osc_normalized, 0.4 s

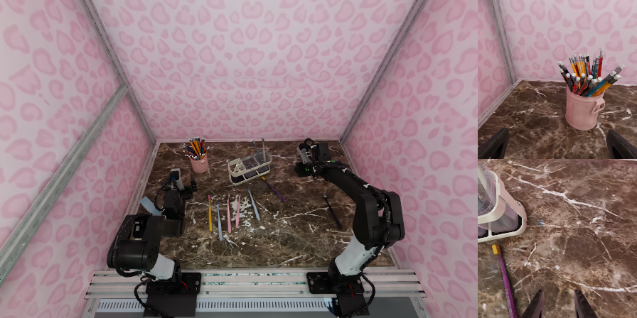R 452 -229 124, 58 23 -78, 28 -96 -8, 29. L 390 314 158, 99 12 -6, 12 -99 -2, 92. Camera -112 51 889, 63 0 -77, 0 -100 -1

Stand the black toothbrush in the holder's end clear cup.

[-0.324, -0.479, -0.145, -0.199, 0.566, -0.076, 0.26, 0.000, 0.000, 0.000, 0.000, 0.000, 0.000, -1.00]
